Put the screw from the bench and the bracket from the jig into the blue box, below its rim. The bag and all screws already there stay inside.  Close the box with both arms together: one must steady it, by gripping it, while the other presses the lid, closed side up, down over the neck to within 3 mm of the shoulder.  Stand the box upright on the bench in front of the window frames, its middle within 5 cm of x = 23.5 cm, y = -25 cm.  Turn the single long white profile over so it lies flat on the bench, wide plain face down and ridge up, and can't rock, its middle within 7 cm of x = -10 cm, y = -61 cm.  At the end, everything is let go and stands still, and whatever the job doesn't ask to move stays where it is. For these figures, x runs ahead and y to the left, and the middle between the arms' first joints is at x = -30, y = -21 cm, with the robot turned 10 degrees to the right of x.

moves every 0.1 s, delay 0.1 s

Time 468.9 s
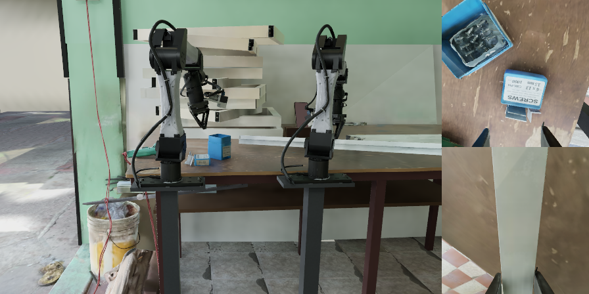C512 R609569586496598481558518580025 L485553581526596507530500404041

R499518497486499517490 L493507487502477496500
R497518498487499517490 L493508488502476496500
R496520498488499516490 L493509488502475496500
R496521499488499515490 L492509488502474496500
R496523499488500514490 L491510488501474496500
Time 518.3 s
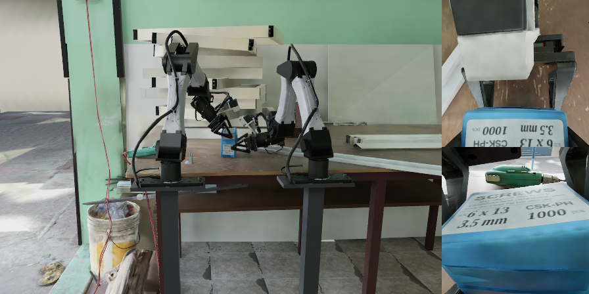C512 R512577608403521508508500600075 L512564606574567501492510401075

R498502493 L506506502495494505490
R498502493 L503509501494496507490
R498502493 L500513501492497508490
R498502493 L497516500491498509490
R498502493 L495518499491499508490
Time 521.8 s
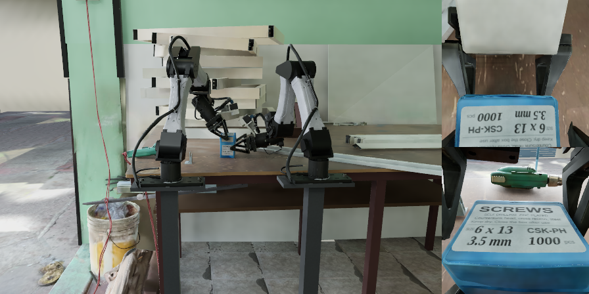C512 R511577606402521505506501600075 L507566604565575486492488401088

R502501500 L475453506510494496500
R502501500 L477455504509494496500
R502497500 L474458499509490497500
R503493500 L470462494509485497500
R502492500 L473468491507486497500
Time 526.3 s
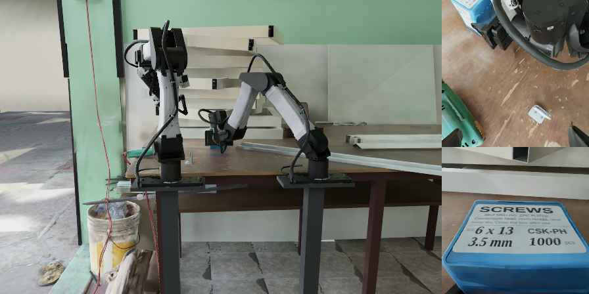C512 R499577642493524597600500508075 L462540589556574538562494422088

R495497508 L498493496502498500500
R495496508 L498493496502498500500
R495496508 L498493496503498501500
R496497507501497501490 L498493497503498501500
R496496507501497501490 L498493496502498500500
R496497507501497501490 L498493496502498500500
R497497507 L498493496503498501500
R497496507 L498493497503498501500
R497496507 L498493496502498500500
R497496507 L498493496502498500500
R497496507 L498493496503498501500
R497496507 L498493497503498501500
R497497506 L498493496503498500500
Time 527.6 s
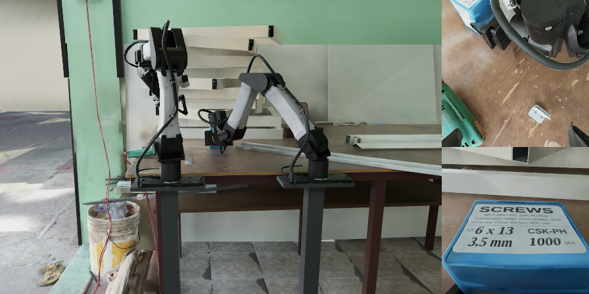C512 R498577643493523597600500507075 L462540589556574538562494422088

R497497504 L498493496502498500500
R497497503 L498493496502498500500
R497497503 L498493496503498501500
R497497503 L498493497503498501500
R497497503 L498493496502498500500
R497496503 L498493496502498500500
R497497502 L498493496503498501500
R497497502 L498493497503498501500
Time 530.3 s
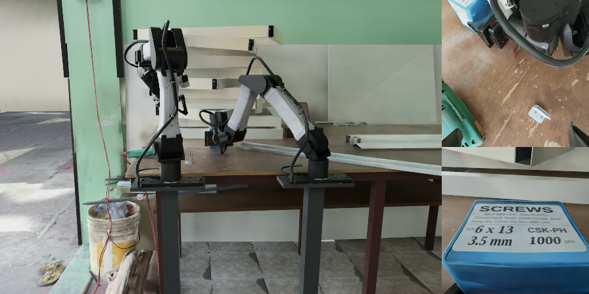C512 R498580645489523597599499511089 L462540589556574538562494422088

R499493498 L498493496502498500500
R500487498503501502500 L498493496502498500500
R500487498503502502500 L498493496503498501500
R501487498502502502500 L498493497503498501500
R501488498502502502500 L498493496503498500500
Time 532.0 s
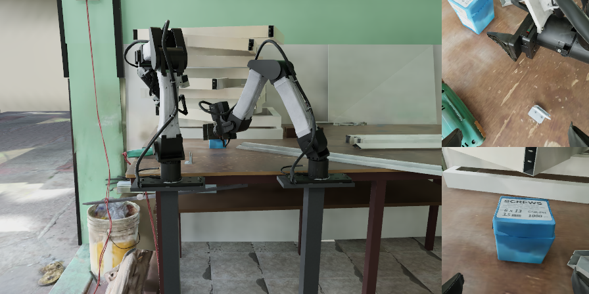C512 R498567626487525596599498514090 L462540589556574538562494422088

R506478492504504503500 L498493497503498501500
R505478492504504503500 L498493496503498500500
R505477493504504503500 L498493496502498500500
R505476493504504504500 L498493496502498500500
R504476493504504504500 L498493496503498501500
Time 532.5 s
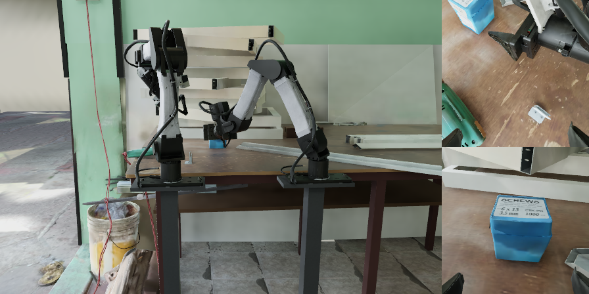C512 R499568626488525596599497513090 L462540589556574538562494422088

R504476493504504504500 L498493497503498501500
R504476493505504504500 L498493496502498500500
R504475493505504504500 L498493496502498500500
R504475493505503504500 L498493496503498501500
R504476493505503504500 L498493497503498501500
R503475493505503504500 L498493496503498500500
R503475493505503504500 L498493496502498500500
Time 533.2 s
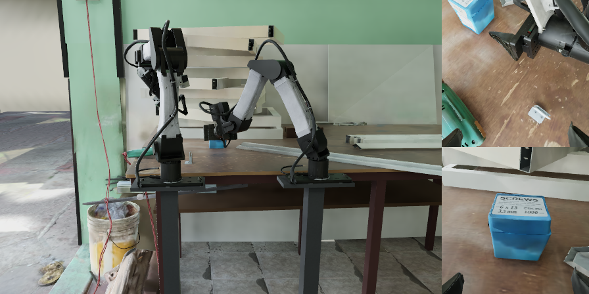C512 R499568625488526596599498513090 L462540589556574538562494422088

R500500500500500500500 L498493496502498500500
L498493496503498501500
R498498499 L498493497503498501500
R499491499 L498493496502498500500
R500486499503501502500 L498493496502498500500
R501486499503502502500 L498493496503498501500
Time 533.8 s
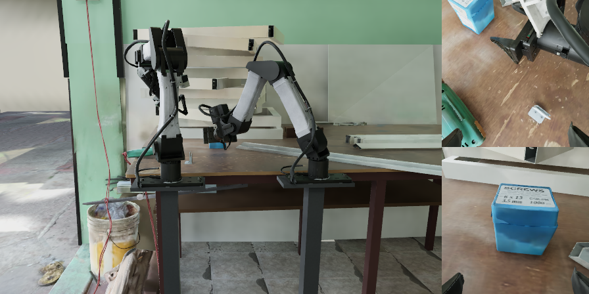C512 R498571625486528595599497515090 L462540589556574538562494422088

R501486499503502502500 L498493497503498501500
R501486499503502502500 L498493496503498500500
R501486499503502502500 L498493496502498500500
R501486499503502502500 L498493496502498500500
R501486499503502502500 L498493496503498501500
R501486499503502502500 L498493497503498501500
R502487499503502502500 L498493496503498500500
R502487499503502502500 L498493496502498500500
R502488499502502501500 L498493496502498500500
R502488499502502501500 L498493496503498501500
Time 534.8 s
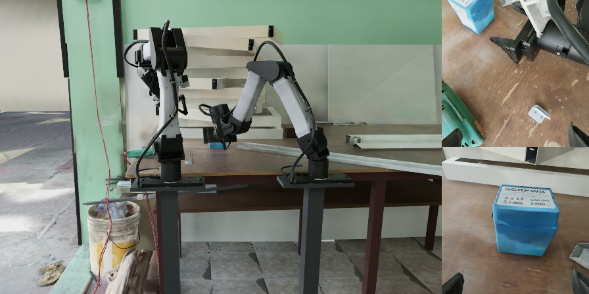C512 R498571625486528595599497515090 L462540589556574538562494422088

R501488499502502501500 L498493497503498501500
R501488499502502501500 L498493496503498500500
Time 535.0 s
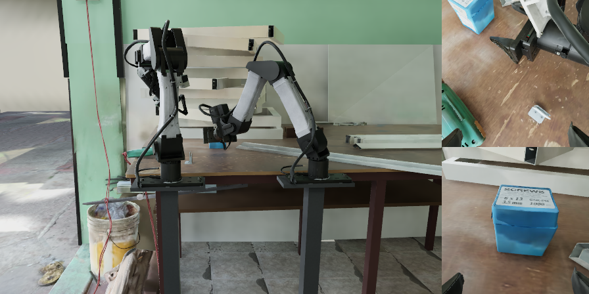C512 R498571625486528595599497515090 L462540589556574538562494422088

done
